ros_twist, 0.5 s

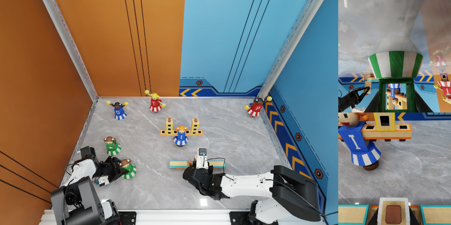R 247 -83 74, 87 0 -50, 0 -100 -1, 31. L 218 279 52, 36 -61 -70, 86 51 1, 40. Camera -122 63 883, 64 0 -77, 0 -100 0

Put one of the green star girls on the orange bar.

right_twist: {linear: {x: -0.005, y: -0.013, z: 0.024}, angular: {x: -0.08, y: 0.04, z: -0.01}}
right_gripper: {position: 0.000}
left_twist: {linear: {x: -0.012, y: -0.006, z: 0.031}, angular: {x: -0.02, y: 0.07, z: -0.03}}
left_gripper: {position: 0.000}
